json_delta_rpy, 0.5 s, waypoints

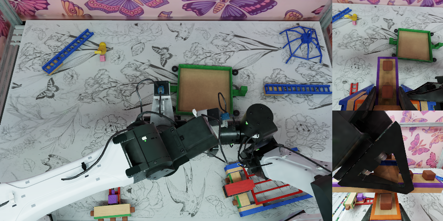R 228 -24 209, -3 100 0, 100 3 -1, 31. L 251 12 240, 69 2 -72, 3 -100 0, 31. Camera 3 2 866, 40 0 -92, 0 -100 0

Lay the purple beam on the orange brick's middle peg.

{"right": {"position": {"x": 0.2, "y": 0.1, "z": 2.2}, "rotation": {"roll": 0.4, "pitch": -0.6, "yaw": -0.1}, "grip": 0.60}, "left": {"position": {"x": 0.5, "y": 0.2, "z": 1.3}, "rotation": {"roll": -0.1, "pitch": -1.2, "yaw": 0.5}, "grip": 0.00}}
